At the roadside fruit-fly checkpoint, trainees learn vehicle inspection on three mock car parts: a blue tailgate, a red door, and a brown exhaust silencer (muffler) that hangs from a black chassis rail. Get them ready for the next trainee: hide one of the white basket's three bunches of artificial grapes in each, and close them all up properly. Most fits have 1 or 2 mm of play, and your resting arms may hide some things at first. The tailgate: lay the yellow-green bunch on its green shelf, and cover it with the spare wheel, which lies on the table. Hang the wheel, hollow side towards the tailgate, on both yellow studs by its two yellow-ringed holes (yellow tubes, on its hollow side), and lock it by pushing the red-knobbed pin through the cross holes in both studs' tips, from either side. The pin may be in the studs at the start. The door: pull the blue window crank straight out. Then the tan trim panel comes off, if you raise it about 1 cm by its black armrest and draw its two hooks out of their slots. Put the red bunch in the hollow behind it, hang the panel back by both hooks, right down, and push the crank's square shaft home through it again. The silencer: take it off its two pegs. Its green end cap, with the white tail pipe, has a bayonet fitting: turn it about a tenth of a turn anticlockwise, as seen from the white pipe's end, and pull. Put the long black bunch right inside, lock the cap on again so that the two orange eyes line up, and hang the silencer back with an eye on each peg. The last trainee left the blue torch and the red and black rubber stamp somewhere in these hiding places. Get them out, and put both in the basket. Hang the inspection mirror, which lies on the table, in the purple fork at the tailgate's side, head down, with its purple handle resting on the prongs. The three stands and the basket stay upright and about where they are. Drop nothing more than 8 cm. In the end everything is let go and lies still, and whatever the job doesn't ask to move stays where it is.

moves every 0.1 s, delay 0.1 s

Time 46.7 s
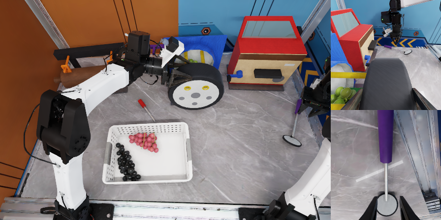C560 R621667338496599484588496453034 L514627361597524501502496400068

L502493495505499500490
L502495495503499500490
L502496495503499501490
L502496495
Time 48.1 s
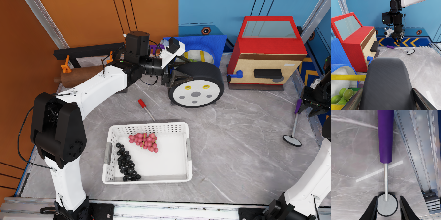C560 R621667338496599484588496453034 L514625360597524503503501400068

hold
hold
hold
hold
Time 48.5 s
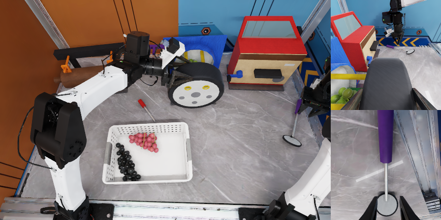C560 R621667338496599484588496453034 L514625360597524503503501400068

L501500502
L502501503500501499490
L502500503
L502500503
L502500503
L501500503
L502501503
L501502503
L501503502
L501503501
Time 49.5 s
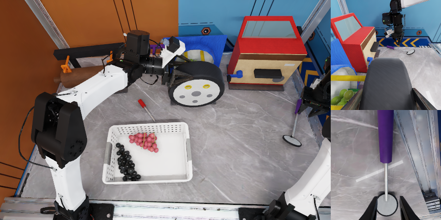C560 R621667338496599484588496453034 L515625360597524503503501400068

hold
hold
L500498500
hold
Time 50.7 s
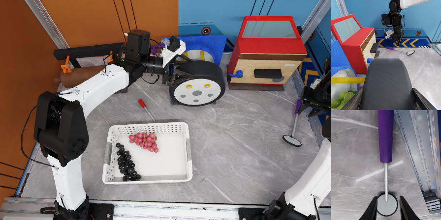C560 R621667338496599484588496453034 L515625361597522502501502400068

L499503501
L498503501
L498502500
L498502500
L499502500
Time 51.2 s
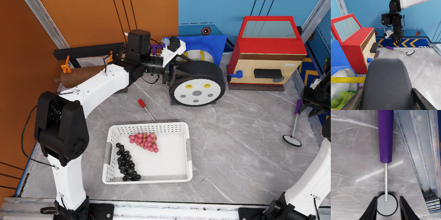C560 R621667338496599484588496453034 L515625361597523502501501400068

hold
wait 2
L499501503
L499501505
L499501504
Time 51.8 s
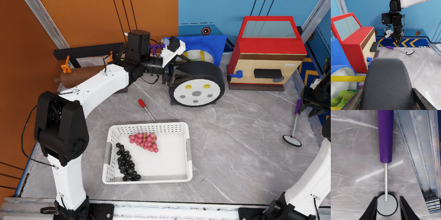C560 R621667338496599484588496453034 L515625361597523502502500400068

L500500503
hold
hold
hold
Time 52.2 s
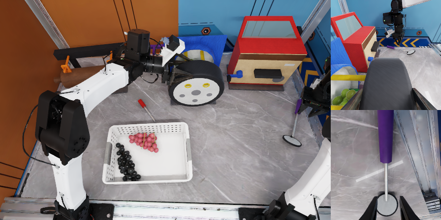C560 R621667338496599484588496453034 L515625362597523502502500400068

hold
L501502502
L500502504500500500490
L499503507499500501490
L499503505
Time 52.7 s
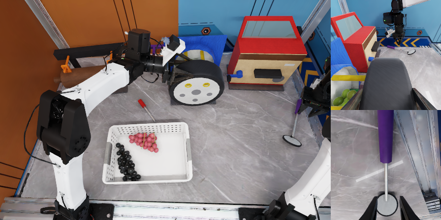C560 R621667338496599484588496453034 L515626363597523502502500400068

L499502507
L499503507
L499502507
L498503507
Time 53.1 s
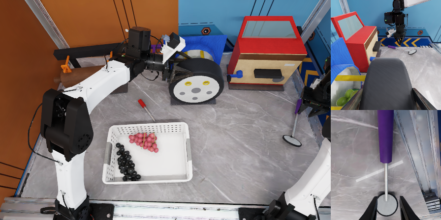C560 R621667338496599484588496453034 L515625365597524502502500400068

L499503507
L499502507
L499502507
L499503507
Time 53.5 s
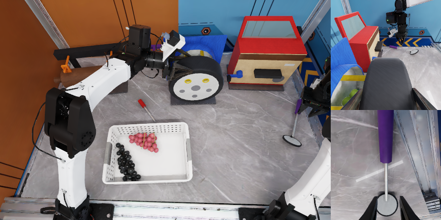C560 R621667338496599484588496453034 L515625368597524502502501400068

L499503506
L499503506
L498503507
L499503506
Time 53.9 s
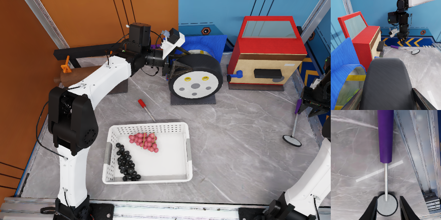C560 R621667338496599484588496453034 L515625371597524503502501400068

L499503507
L499503506
L499503506
L498503506
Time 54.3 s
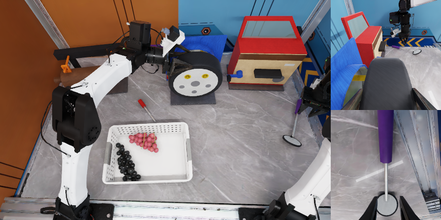C560 R621667338496599484588496453034 L515625373597524503503501400068

L498503507
L499503506
L499503506
L499503506
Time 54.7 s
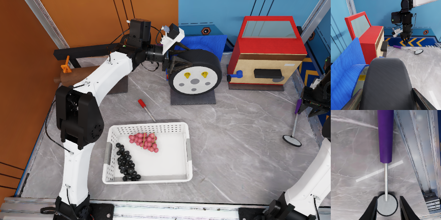C560 R621667338496599484588496453034 L515625376597524503503501400068

L499503505
L498503506
L498503505
L499503505
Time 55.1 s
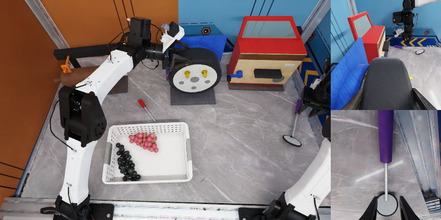C560 R621667338496599484588496453034 L515625379597524503503501400068

L499502505
L499500505499501500490
L500500504
L499500503
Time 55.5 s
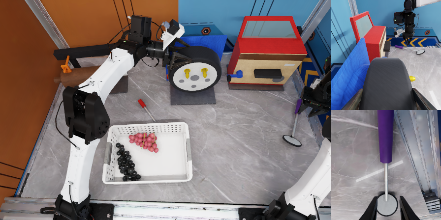C560 R621667338496599484588496453034 L515625380597524502502500400068

L499500502
L499500502
L499500502
L499500502
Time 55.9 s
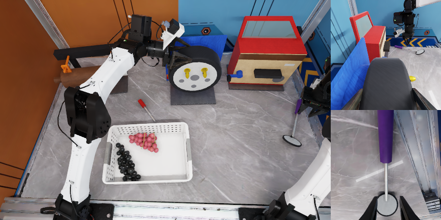C560 R621667338496599484588496453034 L515625381597524501502500400068

L499500502
hold
L499500502
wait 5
L499500501501499500514
L499500501501499500512
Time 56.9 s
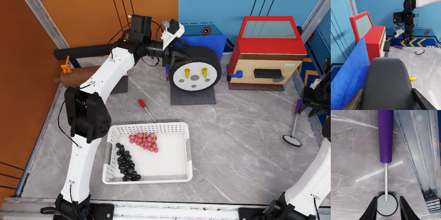C560 R621667338496599484588496453034 L515625381597524501501500400068

L499500501501499500510
L499503500
L499503500
L499503500
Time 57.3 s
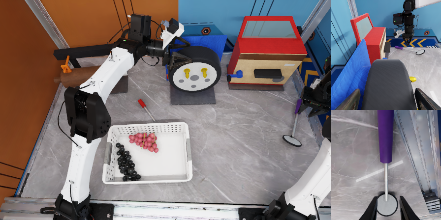C560 R621667338496599484588496453034 L515624381597523501501501400079

L499503500
L499503500
L499503500
L499503500
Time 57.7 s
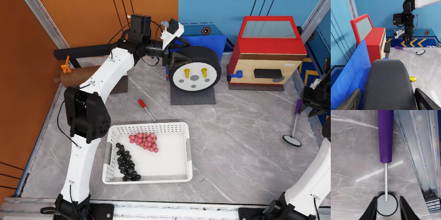C560 R621667338496599484588496453034 L515625381597522502501502400078

hold
hold
L487497498
L474492497
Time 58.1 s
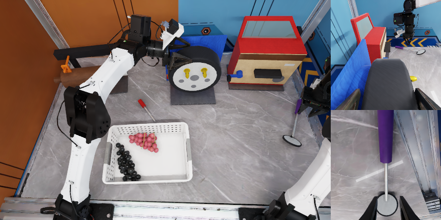C560 R621667338496599484588496453034 L515625381597523502502502400078

L464491497
L461487496
L469489497
L473489500
